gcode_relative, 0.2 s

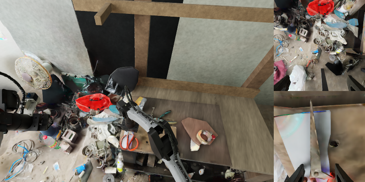R 376 -27 16, -2 -2 -100, -22 -97 2, 51. L 276 354 310, 48 0 -88, -1 -100 0, 93. Camera -41 -60 874, 66 -1 -75, -1 -100 0

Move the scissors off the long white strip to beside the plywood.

T1 G91 G1 X-0.2 Y-0.3 Z0.0 A0.0 B0.0 C0.0 S50.4
